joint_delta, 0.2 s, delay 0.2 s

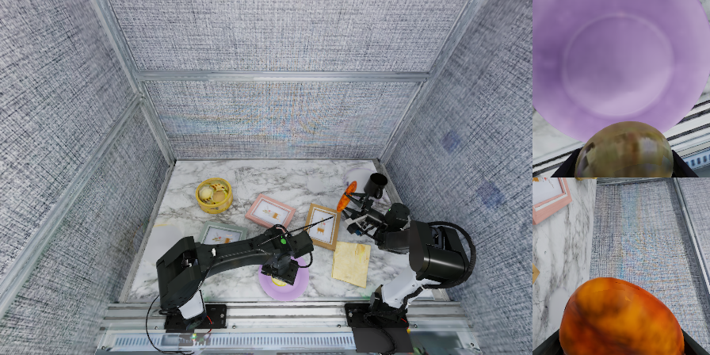R joints -15 97 27 66 -66 -88, 361 -245 165, 63 77 -3, 10 -5 99, 81. L joints -68 95 70 -61 4 -45, 107 17 96, -3 -9 -100, -38 -92 10, 61. Camera -125 71 886, 65 -1 -76, -1 -100 0

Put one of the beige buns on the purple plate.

R499495506526504498497 L497513501501504502496
